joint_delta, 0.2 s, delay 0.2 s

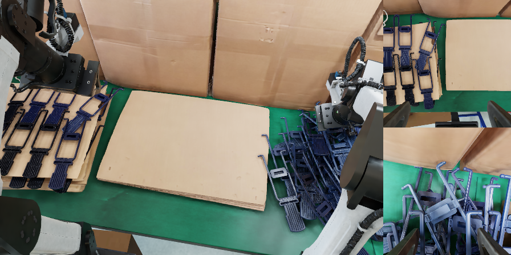R joints -15 111 80 -31 -4 -26, 459 -339 77, 47 -6 -88, 17 -97 16, 71. L joints 13 77 97 -84 6 12, 273 273 301, 45 -1 -89, -1 -100 1, 94. Camera -111 -32 728, 59 10 -80, 16 -99 0

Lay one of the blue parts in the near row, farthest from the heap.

R500500500500500500474
